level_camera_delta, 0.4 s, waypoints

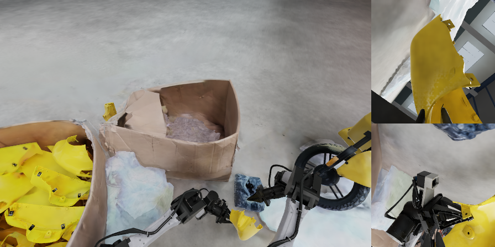R 368 1006 345, -75 66 -3, 39 41 -83, 3. L 273 1068 249, 89 20 -42, 40 -79 47, 14. Camera 1194, 0 74 68, 100 0 0

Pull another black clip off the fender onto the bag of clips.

R548556563523488460497 L499501499500500500486
